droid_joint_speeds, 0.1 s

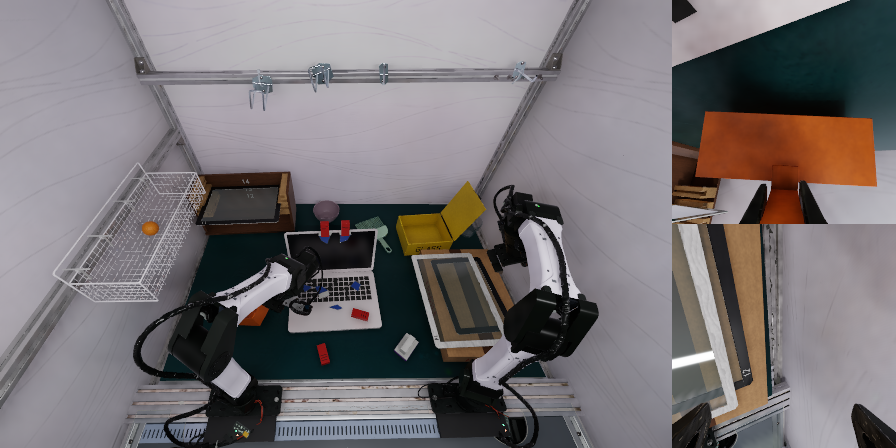R joints -18 97 98 -84 27 -18, 284 -474 223, -2 -46 -89, -1 -89 46, 92. L joints -31 92 62 -66 -36 74, 261 265 98, 23 55 -80, -94 34 -3, 22. Camera -134 52 890, 66 0 -75, -1 -100 0

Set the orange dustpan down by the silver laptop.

[0.00, 0.00, 0.00, 0.00, 0.00, 0.00, 0.02, -0.01, 0.02, -0.05, 0.09, 0.08, 0.00, 0.79]
